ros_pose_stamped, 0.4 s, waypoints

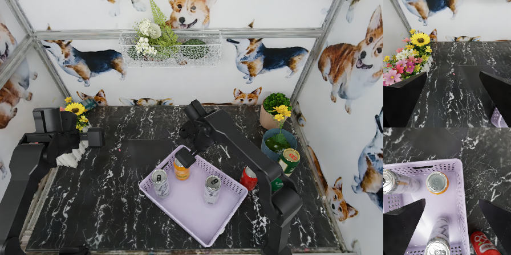R 339 -66 188, 24 23 -94, 69 -72 0, 86. L 355 308 289, 77 0 -64, -1 -100 0, 86. Camera -114 -44 880, 63 -1 -77, -2 -100 -1
right_pose: {position: {x: 0.3393, y: -0.0659, z: 0.1878}, orientation: {x: -0.915, y: -0.368, z: -0.156, w: 0.061}}
right_gripper: {position: 0.0860}
left_pose: {position: {x: 0.3554, y: 0.3081, z: 0.2891}, orientation: {x: 0.905, y: -0.003, z: 0.426, w: 0.000}}
left_gripper: {position: 0.0860}

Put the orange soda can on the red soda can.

right_pose: {position: {x: 0.3470, y: -0.0077, z: 0.1675}, orientation: {x: -0.883, y: -0.436, z: -0.156, w: 0.072}}
